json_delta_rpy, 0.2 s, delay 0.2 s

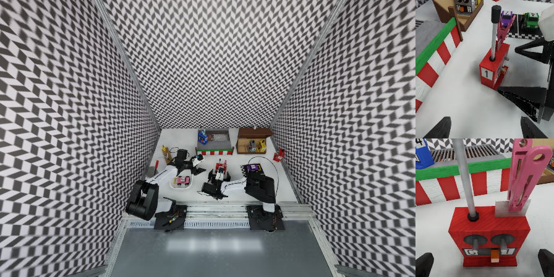R 242 -22 68, 93 -17 -33, -19 -98 -2, 105. L 266 102 127, 23 -83 -50, -96 -27 0, 70. Camera -112 59 896, 63 1 -77, 0 -100 -1

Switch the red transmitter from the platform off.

{"right": {"position": {"x": -15.4, "y": -10.5, "z": 5.8}, "rotation": {"roll": -0.6, "pitch": 0.6, "yaw": 3.2}, "grip": 1.00}, "left": {"grip": 0.66}}
